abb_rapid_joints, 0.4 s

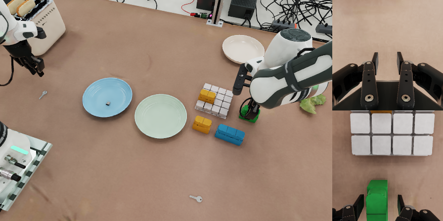R joints 38 20 -4 -135 0 156 -51, 423 -239 34, 1 0 -100, 100 -10 1, 58. L joints 23 -1 -4 -166 -2 166 21, 326 633 58, 0 0 -100, -3 -100 0, 35. Camera -98 -70 719, 52 17 -84, 31 -95 0
T_ROB_R: MoveAbsJ [37.8,20.2,-3.6,-135.0,0.4,156.0,-50.8], vmax, fine, tool0;
T_ROB_R: g_MoveTo 58.1;
T_ROB_L: MoveAbsJ [22.7,-0.9,-4.0,-166.3,-1.9,165.5,21.5], vmax, fine, tool0;
T_ROB_L: g_MoveTo 34.7;

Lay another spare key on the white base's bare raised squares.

T_ROB_R: MoveAbsJ [42.1,4.7,-2.5,-141.6,-1.3,146.9,-45.2], vmax, fine, tool0;
T_ROB_R: g_MoveTo 30.1;
T_ROB_L: g_MoveTo 34.1;
